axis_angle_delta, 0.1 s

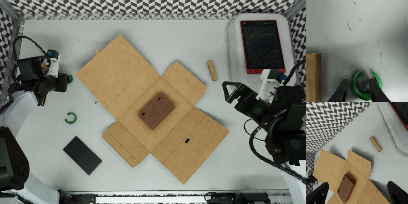R 355 -251 201, 72 30 -62, -20 -77 -61, 91. L 470 355 15, 51 -10 -85, -14 -99 3, 33. Camera 155 7 851, 25 -1 -97, -1 -100 1

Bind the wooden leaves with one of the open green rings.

right position: 0.0 0.0 0.0; rotation: 0.96 0.30 0.00 0.1; gripper: 9.2
left position: 0.2 0.5 0.0; rotation: 0.89 -0.35 0.29 1.6; gripper: 3.3
